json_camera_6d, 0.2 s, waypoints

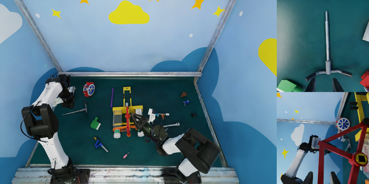R -30 140 773, -73 -58 35, -6 56 83, 25. L -453 95 899, -10 59 80, -24 -79 56, 25. Camera 871, 0 -63 -78
{"right": {"position": [-0.030, 0.140, 0.773], "rotation": [0.676, -0.589, 0.444, -0.056, 0.559, 0.827], "gripper": 0.025}, "left": {"position": [-0.453, 0.095, 0.899], "rotation": [-0.966, 0.133, -0.222, -0.238, -0.793, 0.561], "gripper": 0.025}}

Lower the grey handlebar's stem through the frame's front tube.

{"right": {"position": [-0.030, 0.140, 0.773], "rotation": [0.676, -0.588, 0.444, -0.057, 0.560, 0.827], "gripper": 0.025}, "left": {"position": [-0.459, 0.112, 0.927], "rotation": [-0.968, 0.171, -0.185, -0.248, -0.773, 0.584], "gripper": 0.023}}
